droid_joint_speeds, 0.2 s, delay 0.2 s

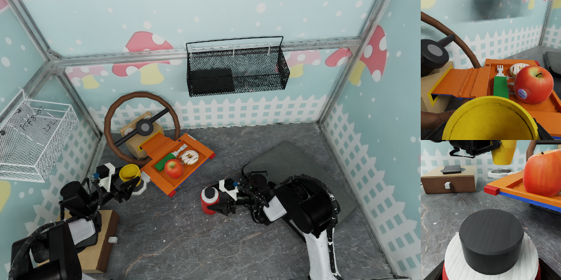R joints 26 123 43 70 -58 -8, 321 7 80, 10 99 -10, 100 -10 0, 70. L joints 21 92 32 47 63 12, 384 299 169, 75 -66 -9, -66 -75 0, 70. Camera -50 1 861, 64 0 -77, -4 -100 -3

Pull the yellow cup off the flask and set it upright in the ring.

[0.01, 0.02, -0.01, 0.04, 0.00, 0.01, 0.70, -0.01, 0.26, -0.08, 0.33, -0.01, -0.02, 0.68]
